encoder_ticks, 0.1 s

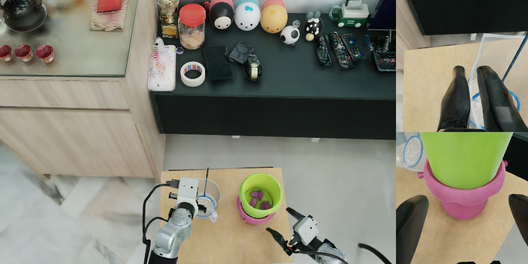R joints -6 -40 -11 -3 26 13 45, 287 -191 294, 72 59 -35, 63 -77 -1, 71. L joints -47 7 -5 3 -32 60 25, 398 54 294, 76 -18 -62, -23 -97 -1, 9. Camera 59 32 1295, 46 -1 -89, -5 -100 -2
1981,1596,1924,2011,2348,2200,2557,71,1510,2125,1986,2081,1679,2726,2328,9

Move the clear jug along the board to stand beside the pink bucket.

1981,1596,1924,2011,2348,2200,2557,71,1477,2139,1955,2131,1684,2697,2273,0
